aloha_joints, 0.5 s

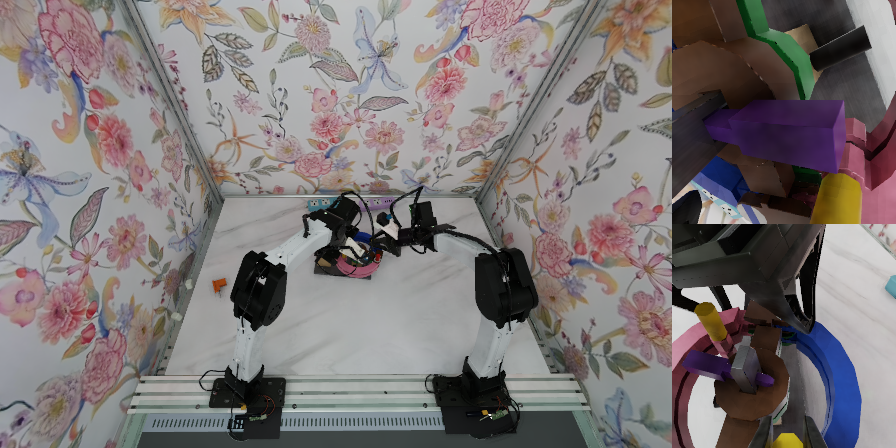R joints 14 110 75 -15 -52 -43, 414 -60 134, 19 86 -48, 98 -21 0, 17. L joints -34 118 101 -52 -5 93, 409 47 116, 37 -13 -92, -73 57 -37, 94. Camera -128 70 892, 63 -1 -77, -1 -100 0
[-0.595, 2.055, 1.762, -0.900, -0.089, 1.631, 1.00, 0.252, 1.927, 1.317, -0.257, -0.906, -0.747, 0.18]

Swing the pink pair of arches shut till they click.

[-0.599, 2.062, 1.775, -0.942, -0.078, 1.607, 1.00, 0.252, 1.927, 1.317, -0.256, -0.906, -0.747, 0.28]
